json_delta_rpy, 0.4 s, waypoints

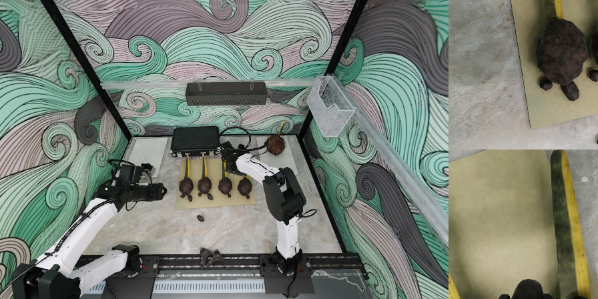R 413 -134 95, 46 -16 -87, -28 -96 3, 19. L 258 230 158, 49 -24 -84, -10 -97 23, 78. Camera -128 -67 880, 65 0 -76, -1 -100 -1

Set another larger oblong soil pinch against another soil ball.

{"right": {"position": {"x": -68.5, "y": 7.2, "z": 14.4}, "rotation": {"roll": 0.9, "pitch": -2.6, "yaw": -4.4}, "grip": 0.15}, "left": {"position": {"x": -5.6, "y": -10.0, "z": 9.2}, "rotation": {"roll": -2.9, "pitch": -0.8, "yaw": -6.0}, "grip": 0.86}}
